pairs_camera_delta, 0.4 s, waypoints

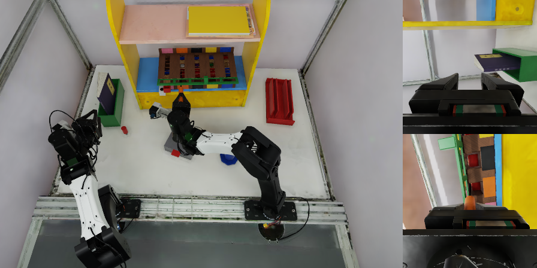R -79 -144 940, -3 -84 54, -14 53 83, 18. L -378 -63 854, 9 -78 62, -3 63 78, 35. Camera 969, 1 -49 -87

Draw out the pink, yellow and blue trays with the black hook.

R: position x=-4 y=-1 z=+3 rotation rx=+0.7 ry=-1.0 rz=+0.6 grip=-18 | L: position x=+0 y=+0 z=+0 rotation rx=+0.0 ry=+0.0 rz=+0.1 grip=+1
